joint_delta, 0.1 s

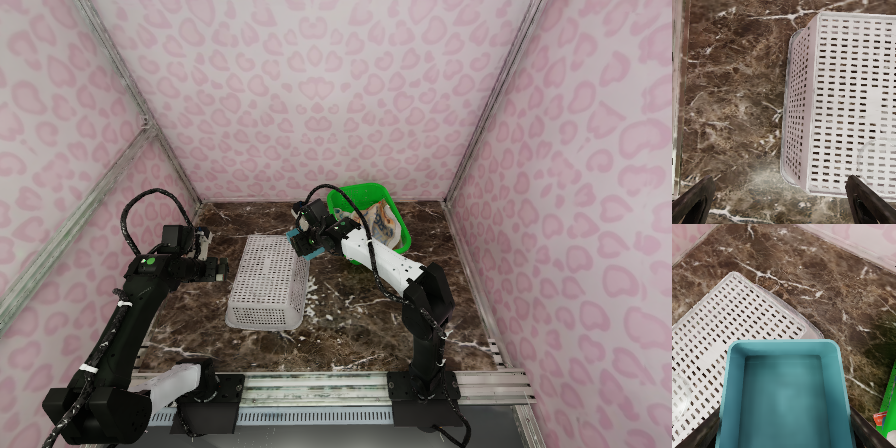R joints 41 106 96 -37 -3 6, 376 38 211, 46 48 -75, 62 -77 -12, 75. L joints 1 63 65 -61 0 0, 270 308 212, 47 1 -88, 1 -100 -1, 96. Camera -120 -61 904, 63 0 -78, -1 -100 0

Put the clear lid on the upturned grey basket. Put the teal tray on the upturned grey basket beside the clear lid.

R530571584511524481494 L528493510487506501501
